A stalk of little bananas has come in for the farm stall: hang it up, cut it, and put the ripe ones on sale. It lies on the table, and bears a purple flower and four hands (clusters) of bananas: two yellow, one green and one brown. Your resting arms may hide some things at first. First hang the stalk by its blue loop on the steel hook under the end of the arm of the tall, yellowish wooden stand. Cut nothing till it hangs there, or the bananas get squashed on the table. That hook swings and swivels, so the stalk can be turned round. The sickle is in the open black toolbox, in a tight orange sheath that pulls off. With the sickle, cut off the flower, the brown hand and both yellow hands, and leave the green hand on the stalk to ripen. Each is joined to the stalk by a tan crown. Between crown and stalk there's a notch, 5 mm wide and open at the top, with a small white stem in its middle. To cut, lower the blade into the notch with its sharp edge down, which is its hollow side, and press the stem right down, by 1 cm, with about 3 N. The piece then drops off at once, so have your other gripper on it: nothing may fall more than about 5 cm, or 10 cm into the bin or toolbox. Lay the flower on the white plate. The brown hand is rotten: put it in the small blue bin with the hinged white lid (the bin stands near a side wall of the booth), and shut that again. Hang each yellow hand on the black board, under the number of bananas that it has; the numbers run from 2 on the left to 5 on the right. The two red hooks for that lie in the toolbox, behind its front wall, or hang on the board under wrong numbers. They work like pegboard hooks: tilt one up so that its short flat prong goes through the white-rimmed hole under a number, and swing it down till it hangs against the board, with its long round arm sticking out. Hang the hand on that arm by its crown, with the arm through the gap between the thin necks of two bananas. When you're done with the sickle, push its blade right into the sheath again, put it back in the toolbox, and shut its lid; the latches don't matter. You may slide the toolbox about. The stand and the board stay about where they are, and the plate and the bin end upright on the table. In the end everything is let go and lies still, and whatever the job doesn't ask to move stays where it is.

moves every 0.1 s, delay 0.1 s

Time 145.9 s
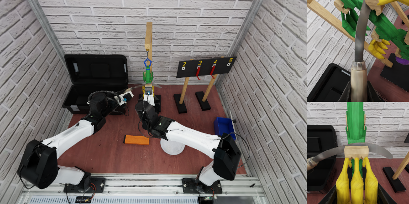C552 R496649377496522598600501503057 L467653390551509585551577461022

L498553497485501512490
L498538497489501509490
L499526498492501507490
L499519498494500505490
R500498498499499500490 L499511499497500503490
R500498496 L499505500498500502490
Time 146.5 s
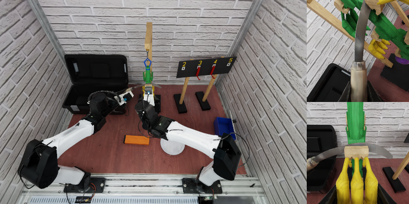C552 R496649377497522598600501503057 L467653390551509585551577461022

R500498494497499500490 L500500500500500501490
R500498494 L500498500
R500497491496499500490 L500498500
R500497489496499500490
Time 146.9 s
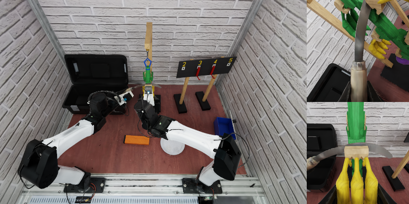C552 R496648376497524597600500503057 L467653390551509585551577461022

R501496488495499500490
R501496489496499500490
R502496489496500500490
R503497489495500500490
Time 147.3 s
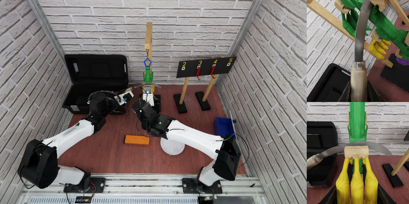C552 R495647374496528596600500504057 L467653390551509585551577461022

R504497490496500500490
R504498493497500500490
R504500495
R503500496
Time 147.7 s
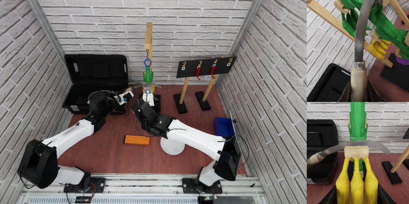C552 R495646372496531595600500504057 L467653390551510585551577461022

R502498497
R502497497
R502497497
R501497498
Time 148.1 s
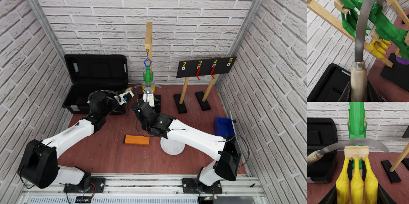C552 R496647372497532595600500504057 L467653390551510585551577461022

hold
hold
R499502500
R499502500
R499502500
hold
R500502501
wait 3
R500502494 L500493498501500499490
R500501487 L501486496
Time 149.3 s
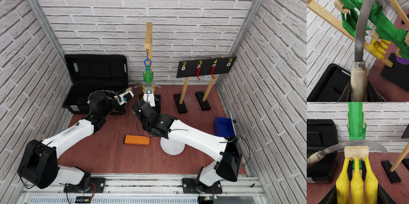C552 R496646371496531595600501504057 L467653390551510585551577461022

R501500477 L501480495502500499490
R505499471 L501475494503500498490
R510499468500503499490 L500471493503500498490
R513502468500504498490 L499471493503499498490
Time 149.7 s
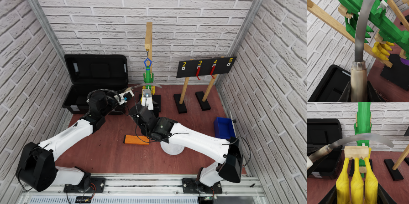C552 R493644364492531595600503508057 L467649389552511585550577460022

R532513489498505500490 L499473491502499498490
R551523510497506502490 L499477490
R564530526496506506490 L499481488
R561527530497503510490 L499483487
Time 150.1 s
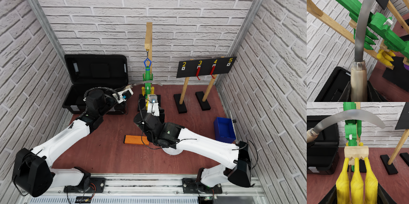C552 R504649361495534594600504504057 L468643385552509585550578461022

R550525527501498513490 L499486491
R544524526504495513490 L499489496
R542522527509493512490 L493491501502499498490
R541516529513491512490 L487491502
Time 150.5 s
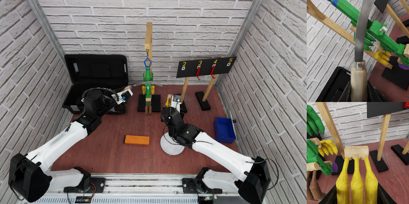C552 R527659370499536593599515496057 L468641382552510585549578461022

R541505530520490509490 L479489501502500497490
R540495531526489507490 L473489500503500497490
R535482530531488502490 L471491498503501498490
R533473528535487497490 L473496497502502498490
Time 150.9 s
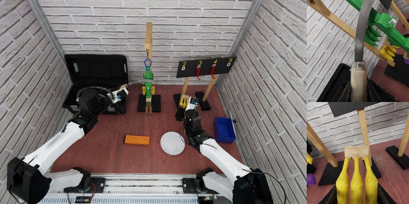C552 R547669379497526597597525496057 L461638383550509586551578463022

R529468527536488491490 L474502497
R528466525536489487490 L474507497499503499490
R526467522536491483490 L474508497498503499490
R527469520536492480490 L474507496499504499490
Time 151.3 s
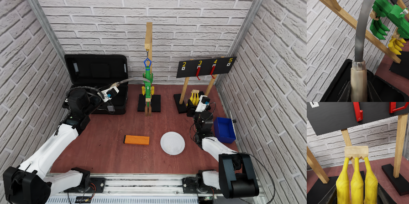C552 R562668390494502600598520505057 L451636383549507587552578465022

R514472509529493483490 L466506496499504499490
R501470500522494488490 L459507495499504499490
R492463494518494491490 L454507495499504499490
R492471495514496494490 L455507494499506499490
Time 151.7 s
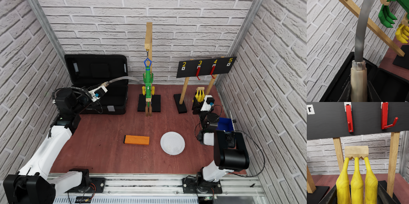C552 R570667395490485598599509511057 L437636383547506588553578466022

R495482496509498495490 L482532492497506499490
R497488497506499496490 L507557491495506499490
R498493499503499497490 L525577491494505499490
R499498500 L525576492496502499490
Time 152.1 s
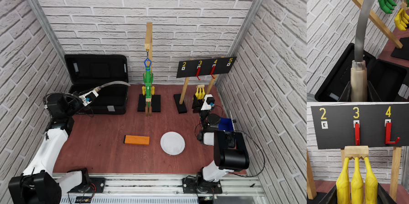C552 R568661394487476596599504514057 L429648380548511587553575461022

L512541497
L502510502506497500490
R501502501 L497491506508497500490
R501502501 L497492505506498499490
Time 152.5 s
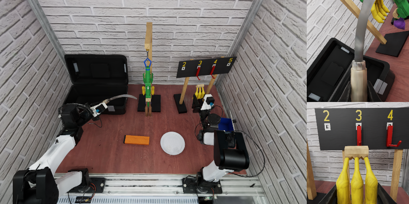C552 R568660394486475596599502515057 L434664378550516585552573456022

R501502501 L499497503503499499490
R501502500 L499499502
R501502500 L499502502
R501502500 L500504501
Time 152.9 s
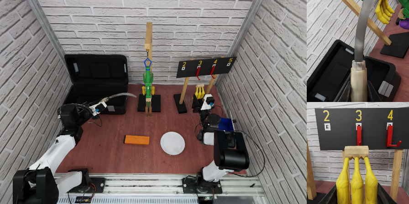C552 R568660394486475596599502515057 L434661378549512587552575460022

R500502500 L500505500
R500502500 L500504500
hold
hold
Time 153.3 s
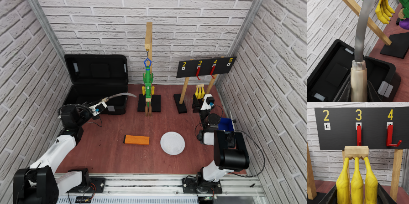C552 R568661394486476596599502515057 L434662379549512587553575460022

hold
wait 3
R500491500502500501490
R500482501503500501490
R500474502504499501490
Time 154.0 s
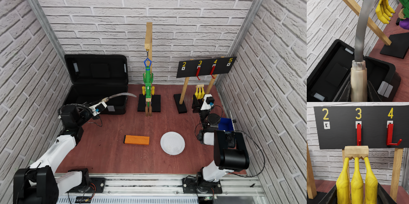C552 R568661394486476596599502515057 L434662379549512587553574460023

R500469502505499501490
R499476503503499502490
R499486505
R499493507
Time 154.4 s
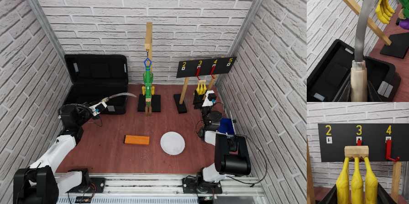C552 R568652395486470594599501515057 L434662379549512587553574460023

R499495508
R499496505
R499497503
R498498502
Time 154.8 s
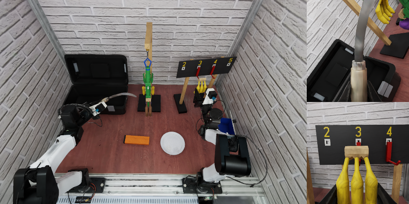C552 R568650396486472595599502515057 L434662379549512587553574460023

R498498501
R498497501
R499497501
R500497501
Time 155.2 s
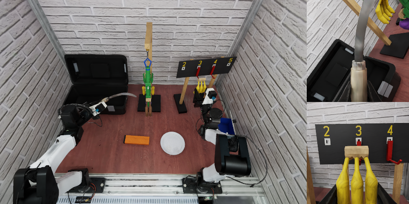C552 R568651397486472595599503516057 L434662379549512587553574460023

hold
hold
hold
hold
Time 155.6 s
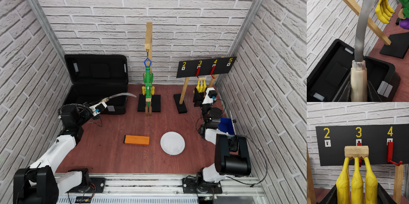C552 R567650397485471595599503516057 L434662379549512587553574460023

R500501502
R499501503501499500490
R499502505
R499503507
R498504510
R497503513
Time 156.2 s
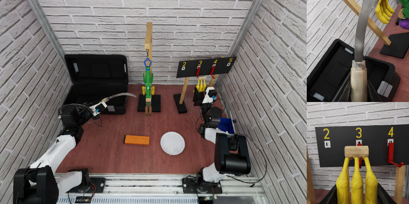C552 R567650398485471595599503517057 L434662379549512587553574460023

R497503515
R498503516
R500505515
R500505514
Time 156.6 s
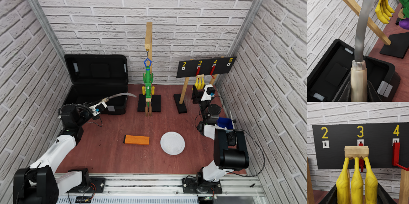C552 R566649402484471594598503518057 L434662379549512587553574460023

R500506513
R499506513
R499507512
R500508511
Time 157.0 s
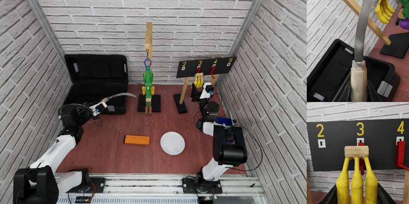C552 R565650406484471594598504518057 L434662379549512587553574460023

R500510510
R501510509
R501508506
R501508505
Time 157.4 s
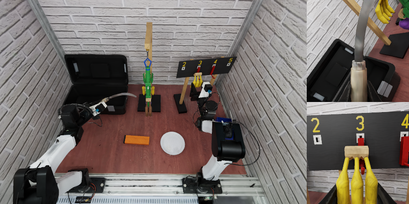C552 R565652409484472595598504518057 L434662379549512587553574460023

R500508505
R500508505
R501510504
R501510502
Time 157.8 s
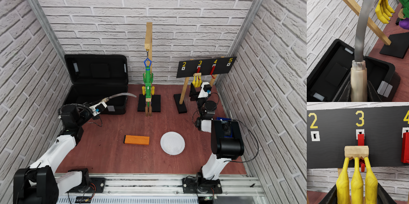C552 R564654410484472595598504518057 L434662379549512587553574460023

R502508501
R501508501
R501507501
R502508501
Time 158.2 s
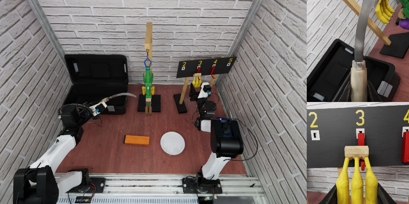C552 R564654410484470594598504518057 L434662379549512587553574460023

R501508501
R501508501
R501508501
R501506500
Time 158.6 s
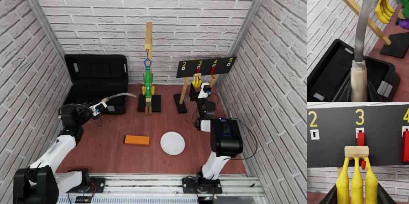C552 R565655410484470594598504518057 L434662379549512587553574460023

R501506500
R501505500
R501505500
R501505500
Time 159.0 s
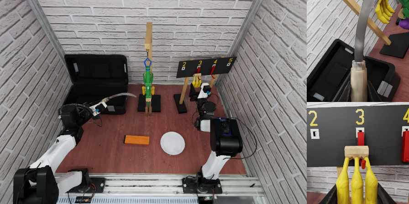C552 R565655411484469594598503517057 L434662379549512587553574460023

R501505500
R501503500
R500502500
R500502500
R500502500
R500502500
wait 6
R500502501499499501518
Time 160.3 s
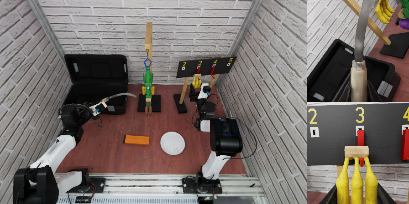C552 R565656410485470594598503517057 L434662379549512587553574460023

R500502501499499501518
R500501501500499501513
R499498501
R499497500
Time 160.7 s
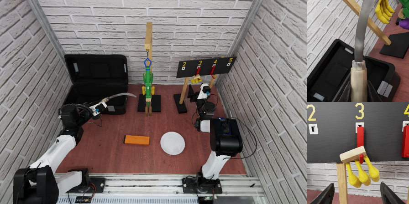C552 R565657411485472595598503517073 L434662379549512587553574460023

R499495500
R500494494
R501494488
R503497476
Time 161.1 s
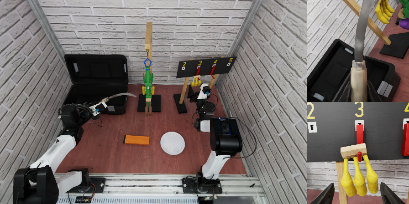C552 R565658410485472595598504517073 L434662379549512587553574460023

R505496465
R506490456505500500500
R506484452507500499500
R504483462507499499500
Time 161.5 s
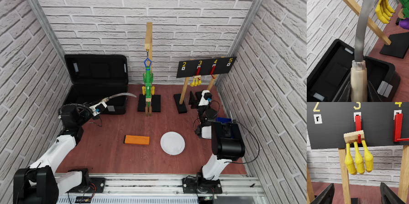C552 R567663401485476596598505516073 L434662379549512587553574460023

R489484470503499503500
R473487475499498507500
R462491474494498510500
R474496482493500509500
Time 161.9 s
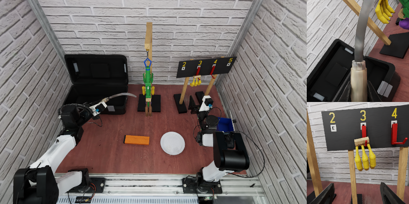C552 R562660391483474595598508520073 L434662379549512587553574460023

R482507484489503509500
R482518484485505508500
R475523478482504509500
R482516483486504507500
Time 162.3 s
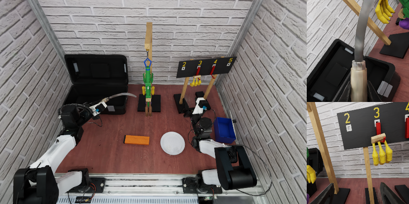C552 R551660384482481597596517522073 L434662379549512587553574460023

R487519484485506505500
R485525483483507503500
R478528477481506502500
R486522481485506501500
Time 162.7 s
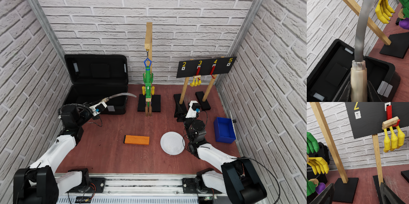C552 R541664377482493598595524519073 L434662379549512587553574460023

R488522483484508499500
R484520483484508496500
R475515479484507495500
R486503486490507497500
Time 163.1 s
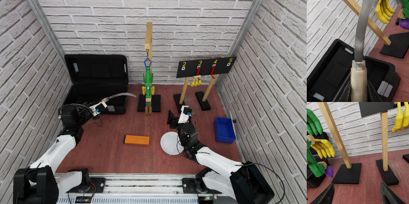C552 R532672370482511598596524515073 L434662379549512587553574460023

R488497489492509495500
R484494490493509493500
R471490487493508491500
R479493491494507492500
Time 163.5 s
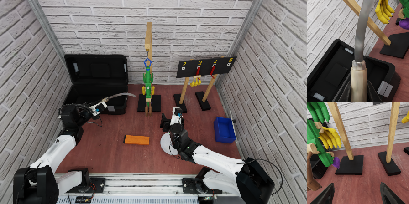C552 R522672366485520597597519511073 L434662379549512587553574460023

R483494493496508491500
R481494494497508491500
R472490494498507491500
R477489494500506493500
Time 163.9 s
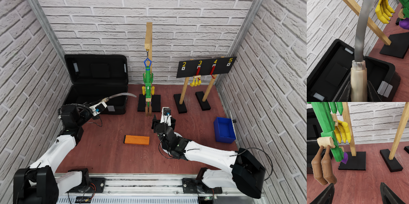C552 R511671363489527596599510508073 L434662379549512587553574460023

R484490496501506494500
R489492497501506494500
R487491497501505495500
R488490497502504497500
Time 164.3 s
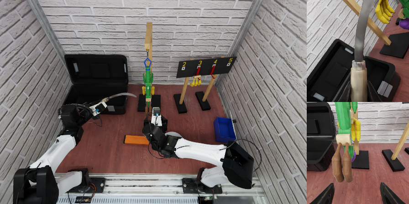C552 R503671361492528596600503507073 L434662379549512587553574460023

R491490498502504498500
R494490498502504498500
R494490499502504498500
R494490498502503499500
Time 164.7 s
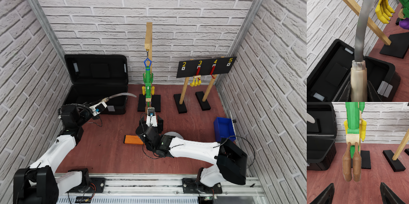C552 R499670361494528596600500506073 L434662379549512587553574460023

R495491499502503499500
R495491498502503499500
R496490499502503499500
R499490499502503499500
